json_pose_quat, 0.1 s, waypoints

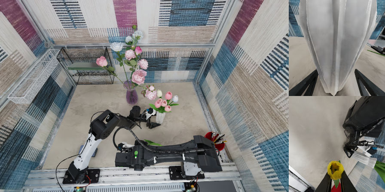R 133 -42 131, 65 -2 -76, 74 -19 64, 16. L 326 -174 49, -7 -99 -10, -99 7 8, 82. Camera -87 -60 857, 62 -2 -79, -3 -100 -1
{"right": {"position": [0.133, -0.042, 0.131], "rotation": [0.229, 0.725, 0.596, 0.260], "gripper": 0.016}, "left": {"position": [0.326, -0.174, 0.049], "rotation": [0.510, 0.525, -0.523, 0.438], "gripper": 0.082}}

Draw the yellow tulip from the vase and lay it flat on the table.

{"right": {"position": [0.141, -0.042, 0.077], "rotation": [0.249, 0.723, 0.608, 0.211], "gripper": 0.001}, "left": {"position": [0.319, -0.158, 0.064], "rotation": [0.516, 0.492, -0.530, 0.458]}}
